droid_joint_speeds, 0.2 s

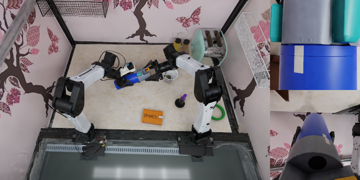R joints 21 116 87 -44 -69 107, 345 -19 167, -21 92 -34, -98 -22 0, 73. L joints -17 99 66 -32 45 47, 325 76 124, 7 -75 -65, -97 -20 13, 64. Camera -130 20 875, 46 3 -89, 3 -100 -2

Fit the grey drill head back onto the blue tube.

[-0.04, 0.03, 0.09, -0.20, 0.01, -0.25, 0.66, 0.00, 0.00, 0.00, 0.00, 0.00, 0.00, 0.76]
